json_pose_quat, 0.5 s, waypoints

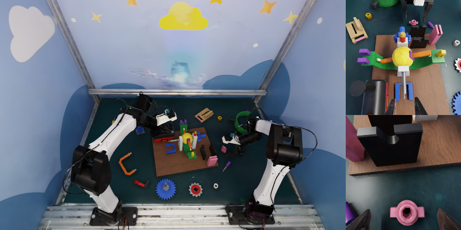R 325 -260 33, -4 68 -73, 100 6 1, 82. L 334 68 204, 12 -72 -68, -99 -16 0, 23. Camera -132 60 879, 64 -2 -77, -1 -100 2
{"right": {"position": [0.325, -0.260, 0.033], "rotation": [0.265, -0.637, -0.678, -0.253], "gripper": 0.082}, "left": {"position": [0.334, 0.068, 0.204], "rotation": [0.257, 0.700, -0.593, 0.304], "gripper": 0.023}}

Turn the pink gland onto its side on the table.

{"right": {"position": [0.328, -0.256, 0.024], "rotation": [0.266, -0.644, -0.673, -0.250], "gripper": 0.083}, "left": {"position": [0.334, 0.068, 0.203]}}
